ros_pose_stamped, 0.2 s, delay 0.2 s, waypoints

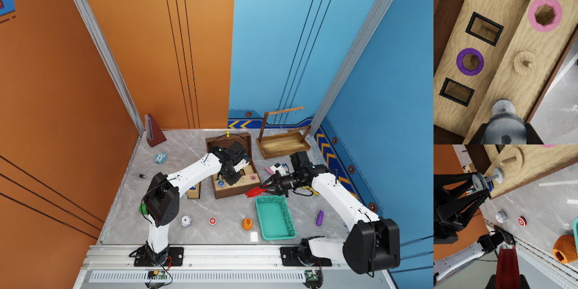R 225 -134 177, 5 83 -56, -29 -52 -80, 19. L 298 -9 130, 17 -24 -95, -80 -60 1, 33. Camera -127 59 879, 65 1 -76, 0 -100 -1
right_pose: {position: {x: 0.2251, y: -0.1344, z: 0.1774}, orientation: {x: -0.872, y: 0.138, z: 0.048, w: 0.468}}
right_gripper: {position: 0.0188}
left_pose: {position: {x: 0.2983, y: -0.0090, z: 0.1296}, orientation: {x: 0.886, y: -0.439, z: 0.133, w: 0.072}}
left_gripper: {position: 0.0329}

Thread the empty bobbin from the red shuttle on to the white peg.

right_pose: {position: {x: 0.2247, y: -0.1345, z: 0.1771}, orientation: {x: -0.872, y: 0.141, z: 0.043, w: 0.467}}
right_gripper: {position: 0.0000}
left_pose: {position: {x: 0.3011, y: -0.0097, z: 0.1332}, orientation: {x: 0.884, y: -0.439, z: 0.143, w: 0.072}}
left_gripper: {position: 0.0000}
